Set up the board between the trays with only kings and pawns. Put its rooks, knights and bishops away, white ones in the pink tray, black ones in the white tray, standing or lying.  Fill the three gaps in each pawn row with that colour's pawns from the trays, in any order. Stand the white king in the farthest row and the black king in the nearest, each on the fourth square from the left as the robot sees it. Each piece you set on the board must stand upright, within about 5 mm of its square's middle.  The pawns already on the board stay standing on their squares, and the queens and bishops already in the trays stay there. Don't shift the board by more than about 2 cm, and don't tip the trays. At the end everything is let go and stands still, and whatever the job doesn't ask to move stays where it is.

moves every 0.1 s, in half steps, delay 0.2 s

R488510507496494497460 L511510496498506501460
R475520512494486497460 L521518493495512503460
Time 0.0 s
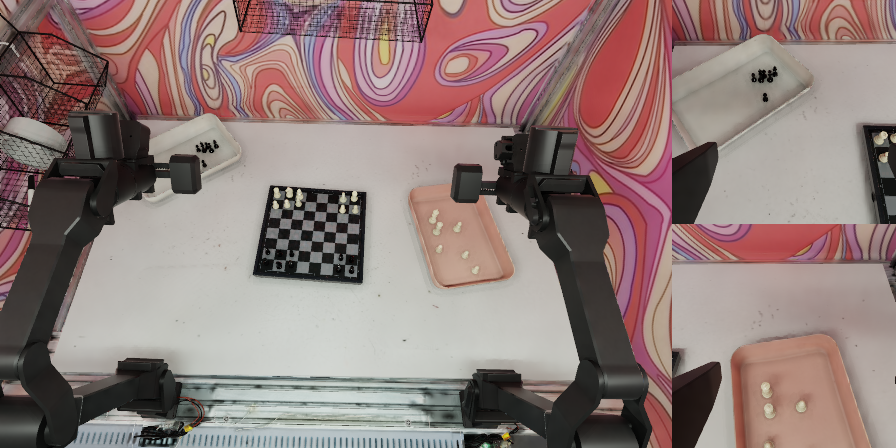C560 R571641366506562578600497495086 L421640367503564577600502495087

R447540528486470492465 L548540484491528508465
R420560538481456487486 L570556477487540510487
R396584552476444486507 L591584467484552512507
R386598555472440483500 L601594464484558512500
R382604560475438484500 L607606462483562514500
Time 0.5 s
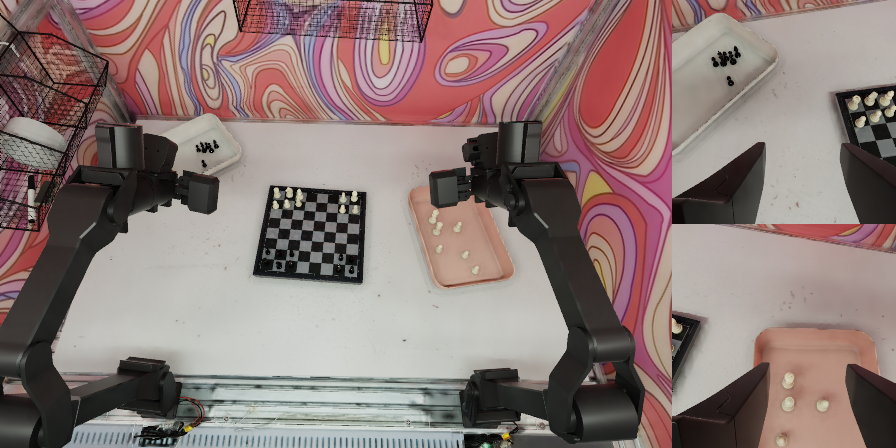C560 R556654373490572569597491523038 L434652362518571568595505469037

R381606558476438486500 L607604462485564513500
R381602558477440488500 L606602463485564511500
R384602559478442489500 L606602463487564510500
R392586554482448492500 L596588467488556507500
R405574547484454495500 L584574469490550506500
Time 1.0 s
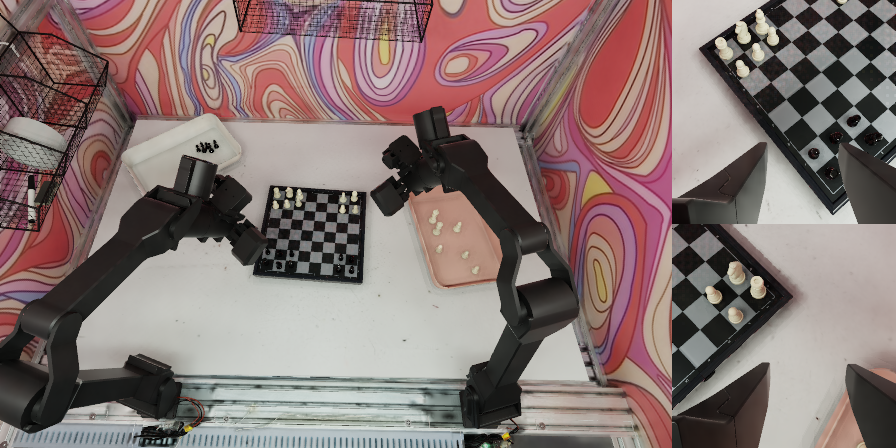C560 R525682386470587539570492571037 L460678353541582540563506423036

R435546532489468497500 L557546479495534503500
R459528521495480498500 L536530487497520502500
R483512510497492499500 L516512496498508501500
R493502504 L504504500
hold
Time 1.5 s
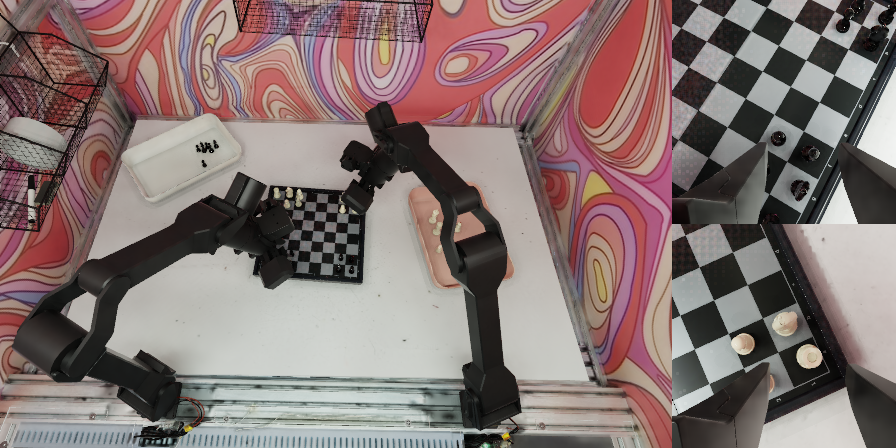C560 R510694392464591522549498587037 L473690349548585523541502409036

hold
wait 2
R498498501501494502489 L507508492501504502486
R497496502501488502489 L515514482501510502486
R497494506505476504500 L511524487501508502500
R495500507506466503500 L503530498502502499506
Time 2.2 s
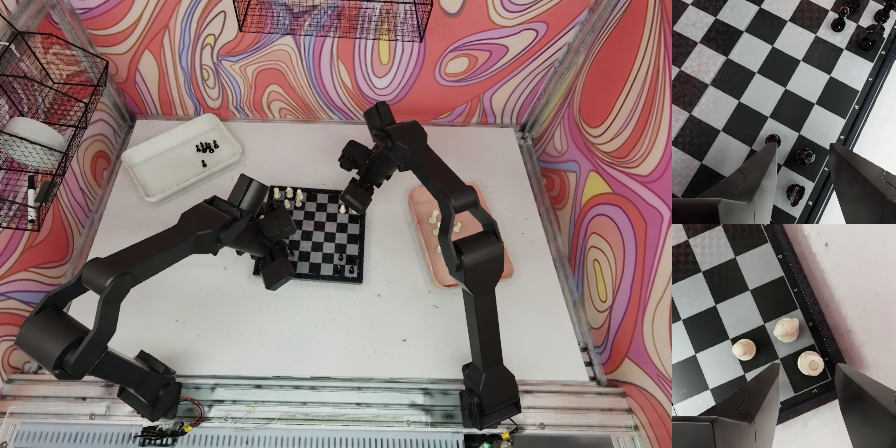C560 R510693393462590521546499589024 L475691347548585522538503407016

R497500506505470504500 L501532502
R496500505504480503500 L501526502
R498516501501492502500 L500518500
R498532501 L500512500
R500536500 L501504502501500502478
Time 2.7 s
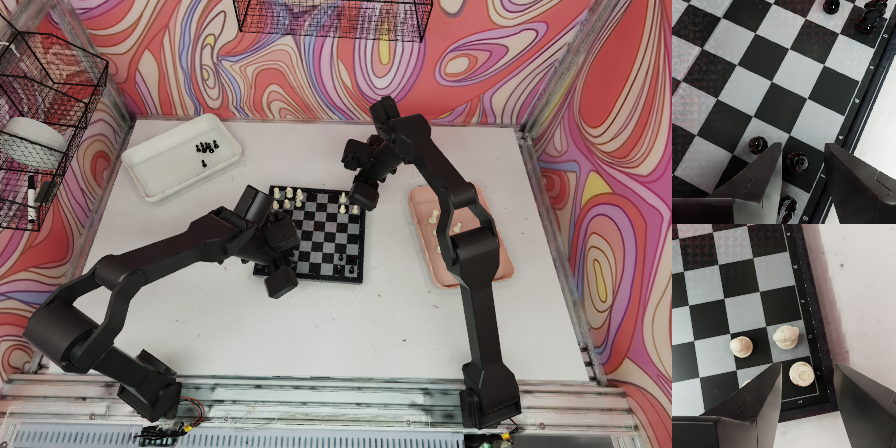C560 R509694394455588516528497596026 L475697347548585522537503407021

R499530503 L500502500501500502478
R500520500 L500482500500500500491
R500512500 L497464499498500501494
R500508500500500500474 L499450503500500500494
R500502500500500500474 L500450500500500500494
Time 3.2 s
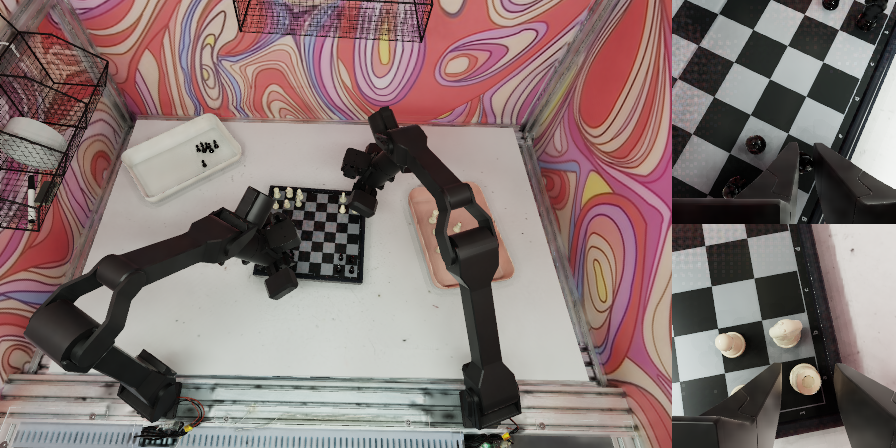C560 R509700393455588516528497596026 L475695347548585522537503407006

R502482499500500500488 L500470500
R500462500500500500491 L500490500
R501454497500500500491
R500450500500500500491
R502470499
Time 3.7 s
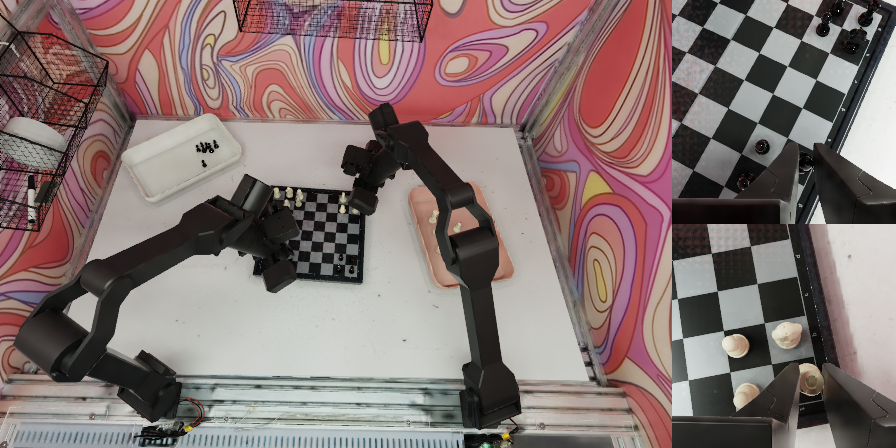C560 R509695393455588516528497596009 L475689347548585522537503407006

R500490500
hold
hold
hold
hold
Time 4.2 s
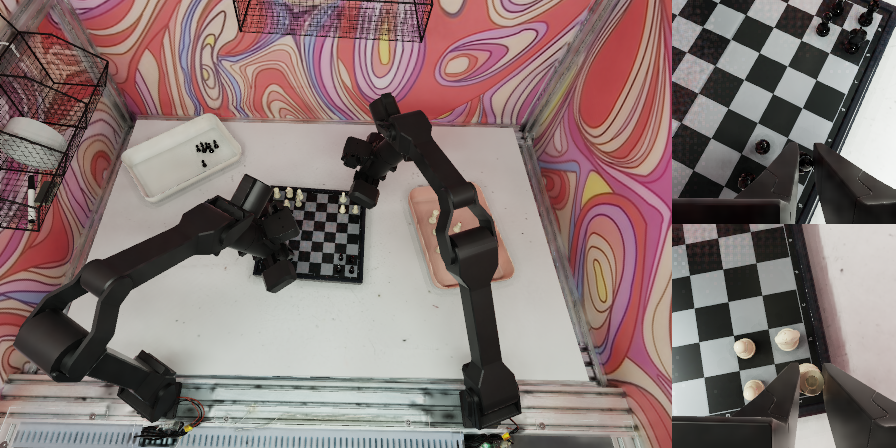C560 R509691393455588515528498596009 L475689347548585522537503407006

R510494494500506500491 L490494510500494500494
R524488489499514498491 L478488522500488500494
R556494478498530497491 L449490552500472500494
R581500468498546497491 L428496575500460500494
R603504458496560497491 L406498594500452500494
R615504451496570497491 L395500607500448500494
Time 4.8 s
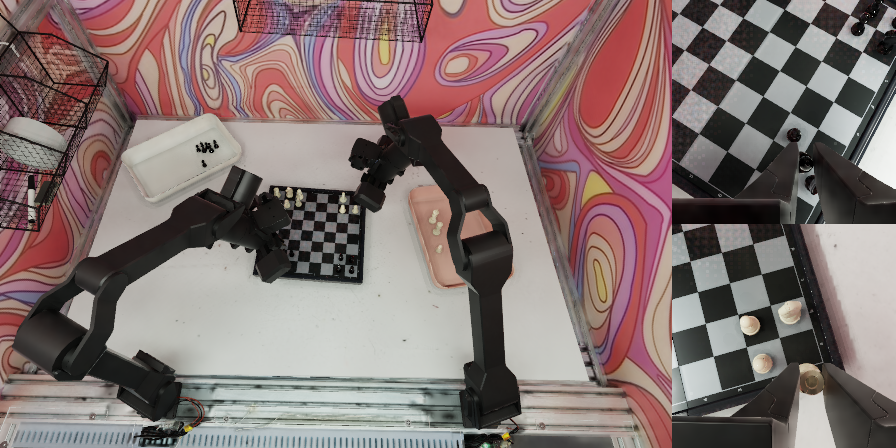C560 R519690390460589523545497589009 L466687356544585529552503415006

R622504447497574499491 L391496612500448500494
R624504446500576500491 L391498612500450500494
R622504447501578502491 L390496610500454500494
R624506446502578503491 L390498610500456500494
R609512453505572504491 L388496611501458502494
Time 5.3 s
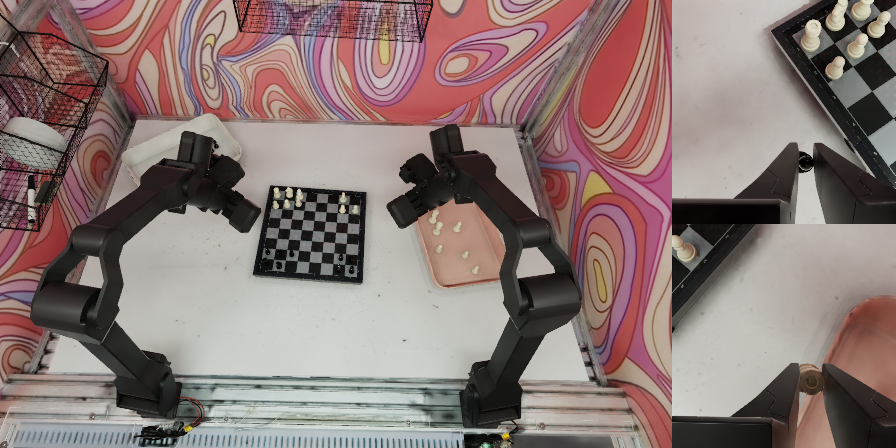C560 R549690378483590541589496545009 L440687383527585544583503444006

R598520458505566504491 L388498611500458500494
R567532472504546503491 L390506610502462499494
R543538483504528503491 L390516610502464499494
R517530493503510501491 L402528599502468499494
R508518498 L411532587502472499494
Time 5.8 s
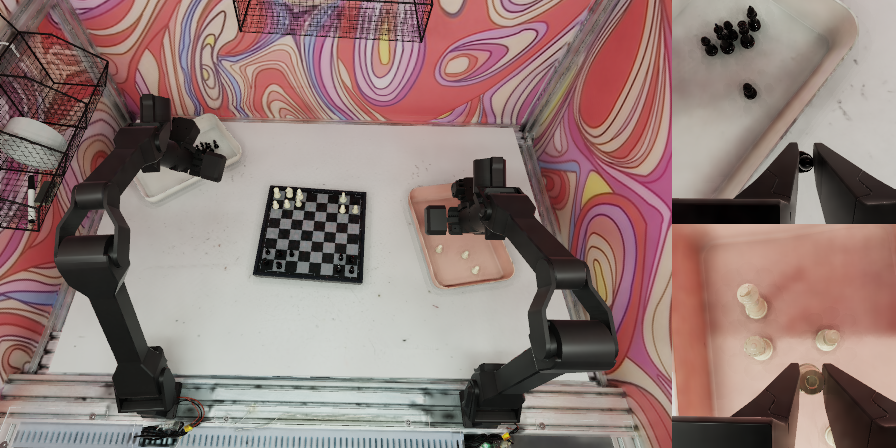C560 R571696369504588547600497498009 L410690413509585552598503478006

R500522500 L442526560502482499494
R500534500 L464518538500490500494
R500536500 L486520520
R500532500 L494532506
R500522500 L497536499
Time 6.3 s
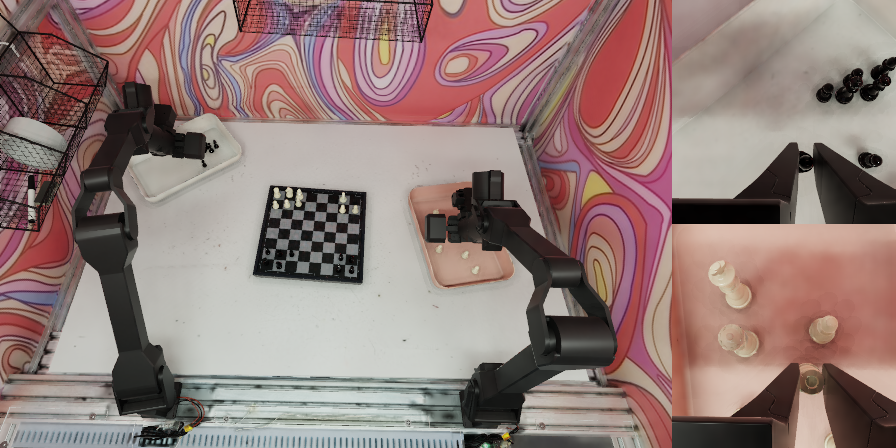C560 R571702369504588548600497497009 L399696424503585553599503490006

R500514500 L500532500
R502506499500502500514 L500520500
R502504499500502500512 L498512501
R499482498500500500511 L500508500500500500514
R499464498 L501500502501500502514
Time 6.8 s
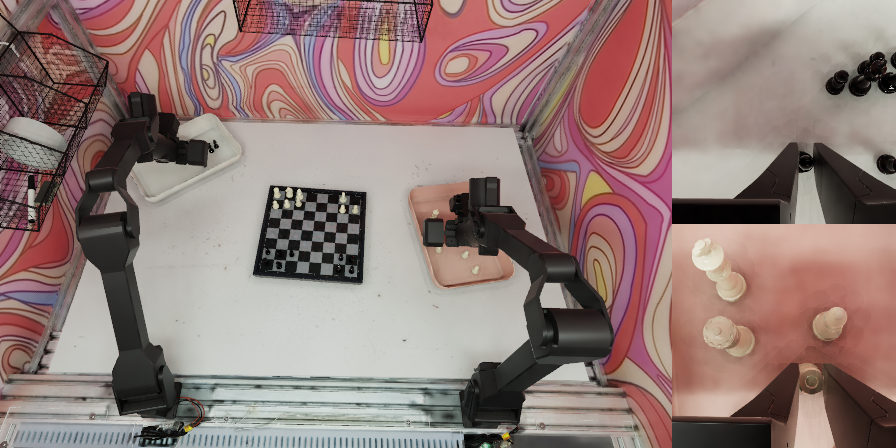C560 R571705369504588548600497497022 L399702424503585552599503490006

R505452488497496499500 L500484500501500502513
R511454478496492497500 L502464499
R525476451491484496500 L509444508504500500500
R533494433488478495500 L519432517506498499500
R538506421487476498500 L537454537513498499495
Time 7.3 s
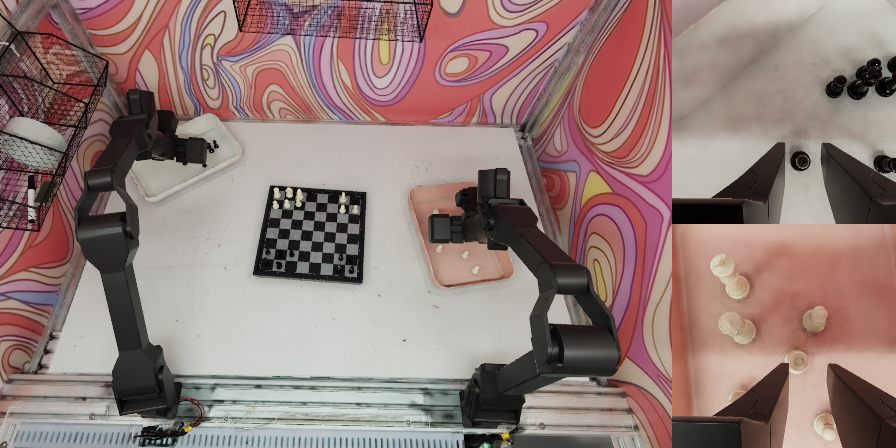C560 R574696365503589546600496502019 L399697425502585553599503490018

R536502422490478499500 L553476553518498499495
R525502442493484499500 L546498545513498499500
R518502462496490500500 L533500530508500498500
R507500484 L511498515
R504500495 L501500506
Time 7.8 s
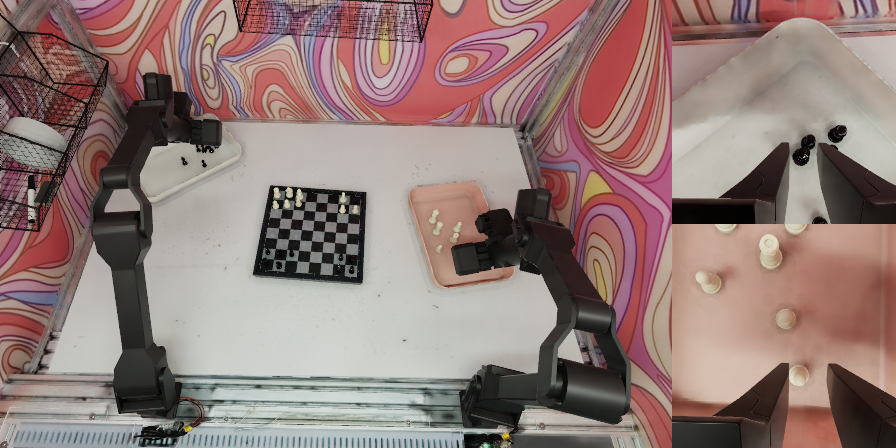C560 R581696349496592538598497519019 L409691434503579562600503492014

hold
hold
hold
R496520500 L503520501
R495540503 L504538503503500501500
R496548500 L504546503
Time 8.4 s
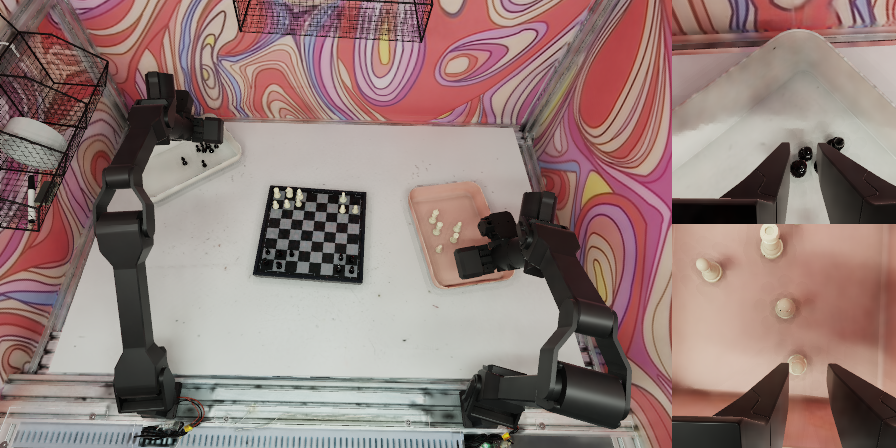C560 R581697349495592539598497520019 L409692435503578562600503492014

R500542500 L502542503
R500528500 L498526501
R500518500 L498514501
R500508500499500498481 L500508500500498500486
R499504498499500498481 L500500500500498500486
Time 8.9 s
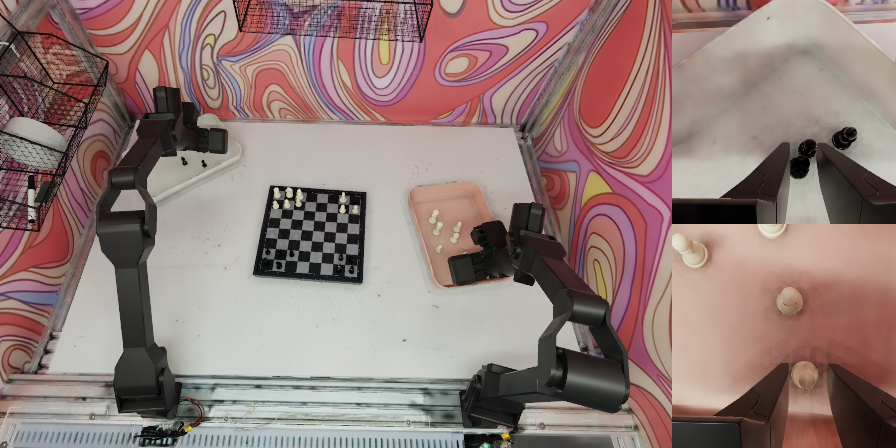C560 R580705349495592539598497520019 L410700435503578563600503492014

R501480497500500500493 L502480499500500500495
R501458497500500500495 L500458500500500500495
R502444499500500500495 L500440500500500500495
R500440500500500500495 L500438500
R499464498 L501466497
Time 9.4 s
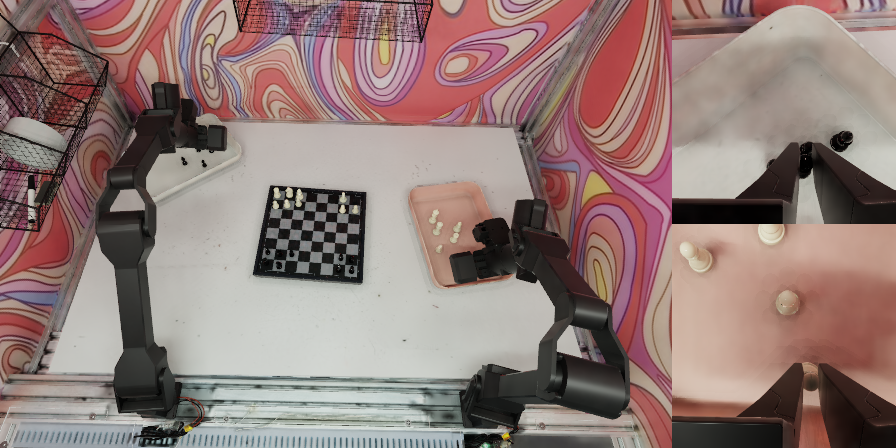C560 R580698349496592538598496520006 L410692435502578563600503492005

R499488498 L500486500
hold
hold
hold
hold
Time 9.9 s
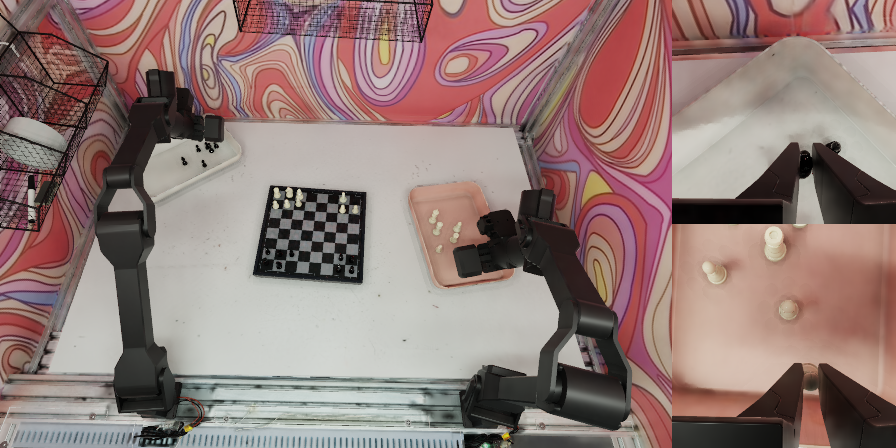C560 R580695349496592538598497520006 L410689435502578563600503492005

R486486508500496500495 L509492488
R471472514500492500495 L519484476500502500495
R435476532500480500495 L542488449500506500495
R407488543500472500495 L559496430502508499495
R380494556500468500495 L579506407500512500495
R368498563498468501495 L586504396500514500495
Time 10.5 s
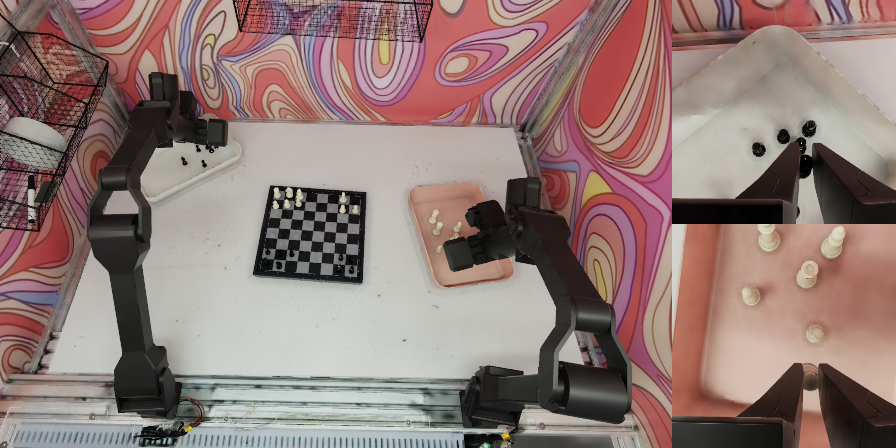C560 R565691355490592537594496535006 L419688423505578563599503488005

R361498567498472501495 L589502390500516500495
R363496566501474502495 L589502390499518498495
R362496564501478502495 L589502388500518500495
R363496566500482500495 L589502390500520500495
R363496566500486500495 L589502390500522500495
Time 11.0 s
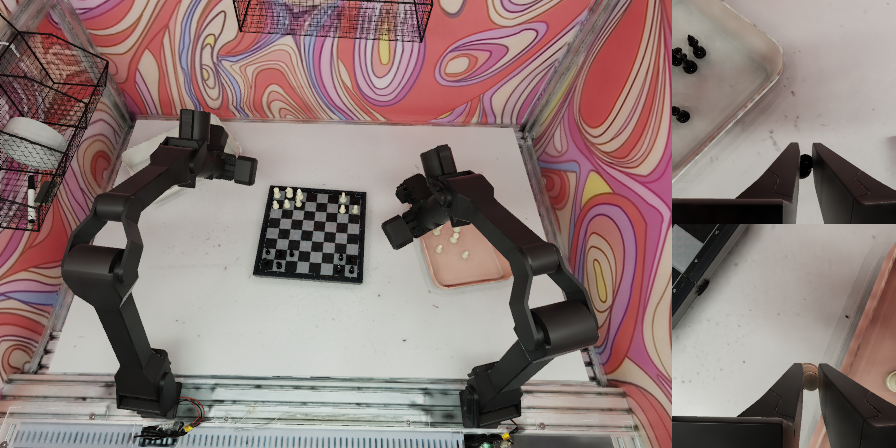C560 R534691370481592534584497555006 L439687399514578561597503475005

R364498565500488500495 L589502390500524500495
R378506560500492500495 L591502389500528500495
R390510553500494500495 L591502389500530500495
R427514537 L591500389500532500495
R454512524 L589500390500534500495
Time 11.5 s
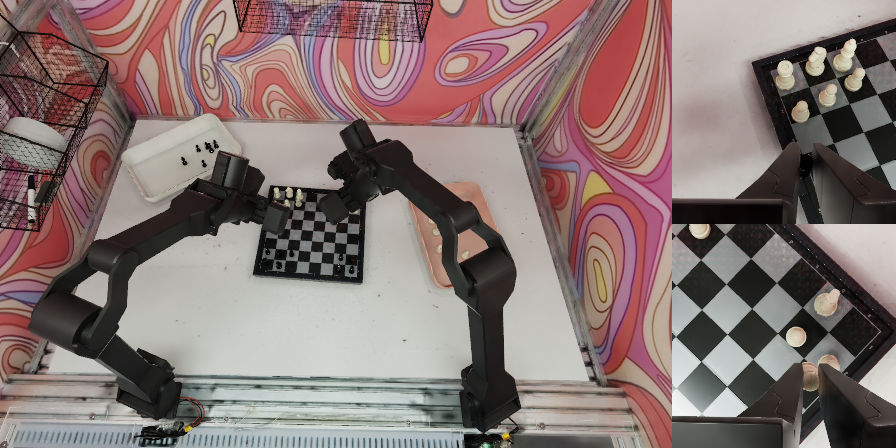C560 R500693386479592532578497563006 L464687368529578556587503451005

R481520511 L580500402500532500495
R496532505 L571506410500528500495
R500536500 L548508439500520500495
R501532502 L531508462500512500495
R500522500 L513518486
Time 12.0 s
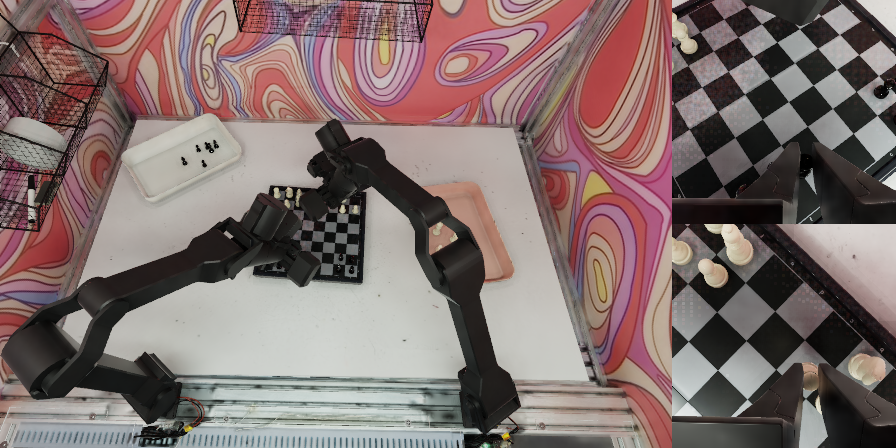C560 R496698388479593531578497563006 L480688348540578548574503433005

R500516500 L504528495
R501510502500500500515 L500534500
R503504501500500500515 L501530502
R505484497500500500513 L501522502
R509466495 L500512500
